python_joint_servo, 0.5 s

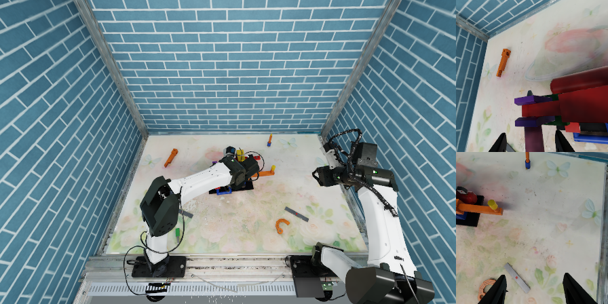R joints -15 61 67 -60 -18 -22, 274 -321 257, 60 14 -78, 23 -97 0, 54. L joints -52 109 91 -67 -53 -41, 337 91 189, 67 44 -60, 8 -84 -54, 45. Camera -123 35 861, 64 0 -77, 0 -100 -1
right.servo_j([-0.260, 1.068, 1.174, -1.053, -0.314, -0.385])
right.gripper.move(0.054)
left.servo_j([-0.907, 1.902, 1.597, -1.165, -0.932, -0.713])
left.gripper.move(0.045)

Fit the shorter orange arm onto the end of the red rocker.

left.servo_j([-0.957, 1.917, 1.694, -1.317, -0.934, -0.794])
